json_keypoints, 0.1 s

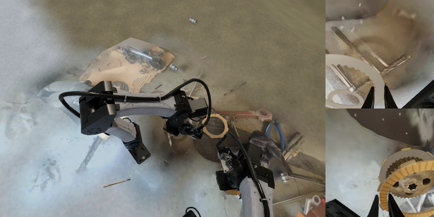R 198 -129 69, -3 -2 -100, 86 -50 -2, 12. L 181 155 73, 0 1 -100, -92 -40 0, 13. Camera 0 0 812, 24 32 -92, 79 -61 0
{"right": {"points": [202.1, -126.8, 189.2, 184.4, -120.7, 69.6, 212.3, -137.1, 69.0]}, "left": {"points": [181.0, 154.3, 193.3, 165.4, 148.6, 73.3, 195.6, 161.7, 73.2]}}

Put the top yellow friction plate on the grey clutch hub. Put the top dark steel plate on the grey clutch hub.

{"right": {"points": [202.7, -129.3, 184.1, 189.7, -124.0, 64.5, 207.0, -134.0, 63.9]}, "left": {"points": [181.5, 152.8, 196.3, 173.0, 148.8, 76.2, 191.3, 156.9, 76.3]}}
